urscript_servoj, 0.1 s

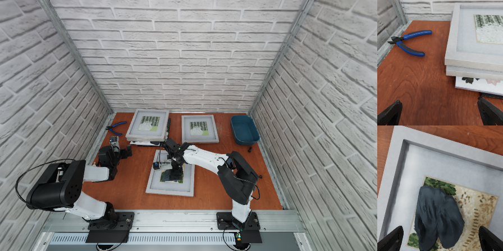R joints 50 108 76 -43 -16 -49, 222 34 65, -7 37 -93, 98 19 0, 94. L joints 8 94 21 47 -1 2, 379 357 64, 88 14 -45, 14 -99 -3, 93. Camera -45 -57 802, 63 -1 -78, 0 -100 1
servoj([0.8694, 1.8889, 1.3190, -0.7500, -0.2846, -0.8601]) # right
rq_move(0) # right
servoj([0.1428, 1.6405, 0.3596, 0.8203, -0.0154, 0.0306]) # left
rq_move(2) # left

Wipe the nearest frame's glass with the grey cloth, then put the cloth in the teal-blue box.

servoj([0.8677, 1.8993, 1.2814, -0.6969, -0.2714, -0.8415]) # right
